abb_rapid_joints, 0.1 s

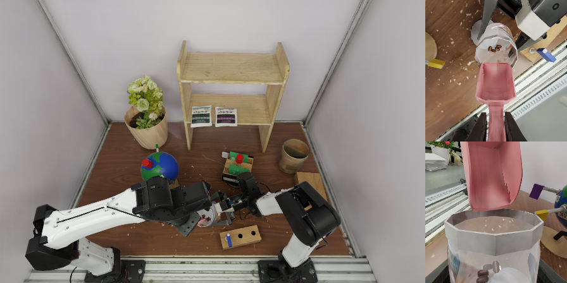R joints 28 96 29 27 -75 -56, 177 -26 88, -30 93 -20, 90 35 26, 77. L joints -73 86 91 -83 -8 -32, 107 36 222, 18 -15 -97, -65 -76 0, 22. Camera -125 -42 883, 64 0 -77, 0 -100 0
T_ROB_R: MoveAbsJ [28.1,96.3,28.8,27.2,-75.2,-55.7], vmax, fine, tool0;
T_ROB_R: g_MoveTo 77.4;
T_ROB_L: MoveAbsJ [-73.1,85.7,90.7,-83.3,-7.6,-32.3], vmax, fine, tool0;
T_ROB_L: g_MoveTo 21.8;

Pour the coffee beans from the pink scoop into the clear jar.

T_ROB_R: g_MoveTo 63.8;
T_ROB_L: MoveAbsJ [-73.1,85.7,90.2,-83.0,-7.2,-32.2], vmax, fine, tool0;
T_ROB_L: g_MoveTo 15.6;
